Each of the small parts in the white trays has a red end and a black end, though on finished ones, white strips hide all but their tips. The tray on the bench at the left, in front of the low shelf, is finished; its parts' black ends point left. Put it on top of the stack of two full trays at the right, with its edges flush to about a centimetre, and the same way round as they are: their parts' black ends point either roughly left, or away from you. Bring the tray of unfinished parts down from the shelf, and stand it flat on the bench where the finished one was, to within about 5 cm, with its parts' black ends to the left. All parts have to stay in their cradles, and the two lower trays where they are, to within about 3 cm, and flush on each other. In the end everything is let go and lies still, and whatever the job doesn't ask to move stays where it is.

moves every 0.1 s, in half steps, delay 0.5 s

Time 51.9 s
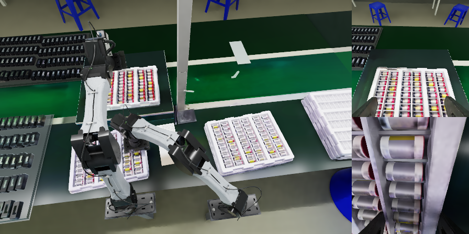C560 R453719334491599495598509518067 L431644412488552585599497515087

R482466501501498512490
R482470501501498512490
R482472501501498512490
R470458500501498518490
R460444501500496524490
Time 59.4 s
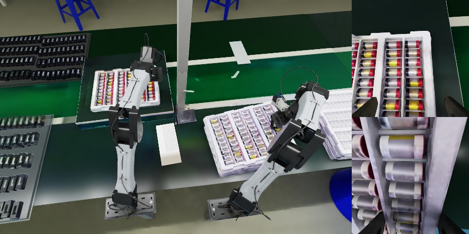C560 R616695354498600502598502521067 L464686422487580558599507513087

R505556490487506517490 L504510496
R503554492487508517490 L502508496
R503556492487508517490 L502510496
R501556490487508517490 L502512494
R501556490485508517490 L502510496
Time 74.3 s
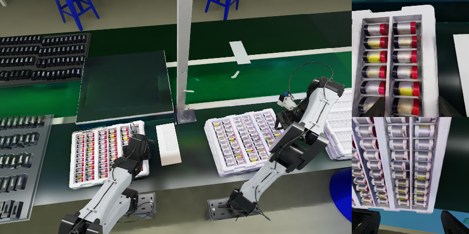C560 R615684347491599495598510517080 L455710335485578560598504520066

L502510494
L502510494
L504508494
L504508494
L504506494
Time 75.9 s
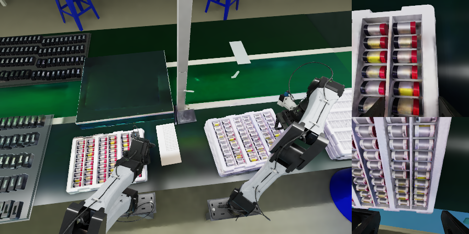C560 R615684347491599495598510517080 L453718331482584552598510518066

L511516485493500491500
L513514487493502491500
L509486489494502494500
L507458492496502496500
L506424502500502498500
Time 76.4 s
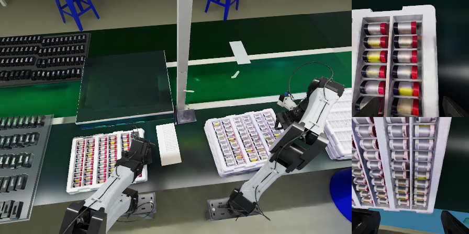C560 R615684347491599495598510517080 L453718331482584552598509519081

L506394525510502499500
L506370523518502497500
L506368500516502497500
L504404500516502499500
L505436514516500497500
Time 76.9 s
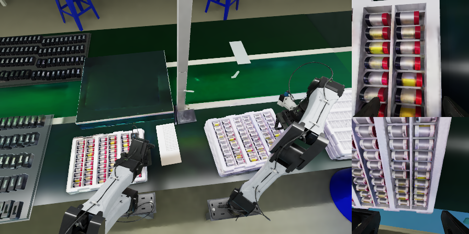C560 R615684347491599495598510517080 L453717327482587545598511519081

L501466514510500501500
L501472512508500501500
L501472514510500501500
L501472514510500501500
L501478510508500501500
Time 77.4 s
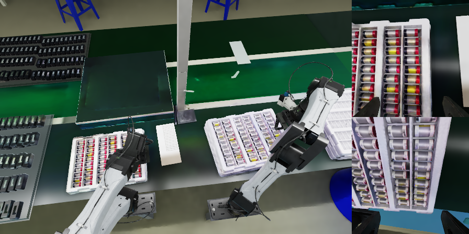C560 R615684347491599495598510517080 L453700325483587547598509518081

L500484506
L500492504
hold
hold
hold
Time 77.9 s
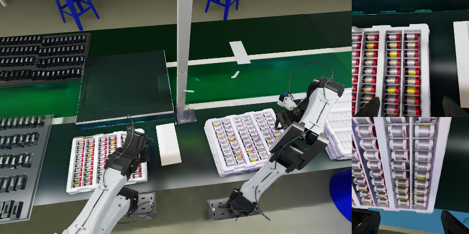C560 R615684347491599495598510517080 L454698326483585549598509519081

hold
hold
hold
hold
hold
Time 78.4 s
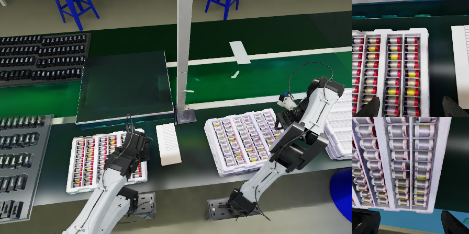C560 R615684347491599495598510517080 L454696327483584551598509519081

hold
hold
hold
hold
hold
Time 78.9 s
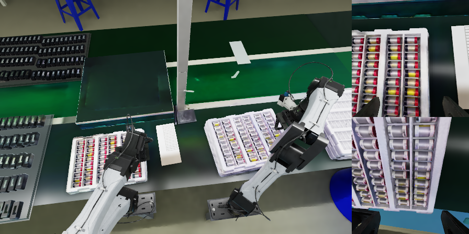C560 R615684347491599495598510517080 L454696327483584551598509519081

done
